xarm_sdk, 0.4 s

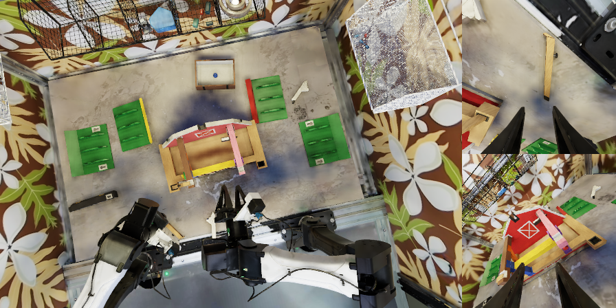R 200 -60 199, 94 -6 -35, -25 -80 -55, 44. L 139 202 83, 2 -7 -100, -58 81 -7, 42. Camera 248 -70 867, 8 -2 -100, -21 -98 0
right.set_servo_cartesian([199.6, -60.3, 199.2, -122.3, -49.7, -67.8])
right.set_gripper_position(403)
left.set_servo_cartesian([138.7, 202.4, 83.1, -176.2, -1.3, -144.7])
left.set_gripper_position(384)

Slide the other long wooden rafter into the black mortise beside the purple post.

right.set_servo_cartesian([212.5, -134.6, 201.7, -139.9, -49.5, -56.8])
left.set_servo_cartesian([126.9, 212.6, 68.1, -180.0, 0.1, -144.7])
left.set_gripper_position(391)
